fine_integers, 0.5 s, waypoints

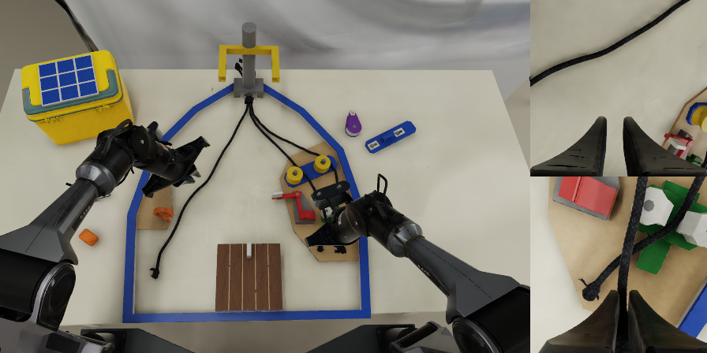R 232 -182 71, 9 4 -99, 31 -95 -1, 6. L 353 133 131, 18 -36 -91, 54 -74 40, 10. Camera 9 14 857, 42 -5 -90, -2 -100 5
23197,-18227,7074,-30743,-4945,-1544,578,35255,13251,13094,25999,8297,810,1032

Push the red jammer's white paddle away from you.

22081,-14032,7429,-30908,-1472,-4554,0,34617,4295,11302,24642,9812,-1938,48
